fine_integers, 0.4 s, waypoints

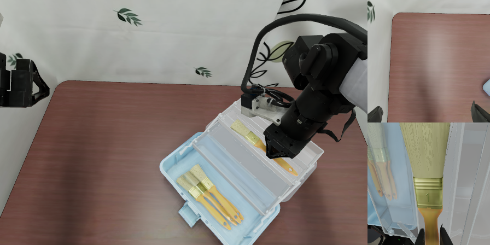R 259 -180 137, -11 11 -99, 68 -71 -16, 14. L 277 281 297, 46 1 -89, 3 -100 0, 92. Camera 74 3 573, 49 2 -87, 4 -100 0
25906,-17996,13687,-27784,-11163,932,1415,27650,28078,29708,-30437,-456,-7458,9180

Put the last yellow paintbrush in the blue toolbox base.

26632,-18268,15883,-27774,-11222,905,0,27660,28073,29734,-30434,-452,-7478,9180
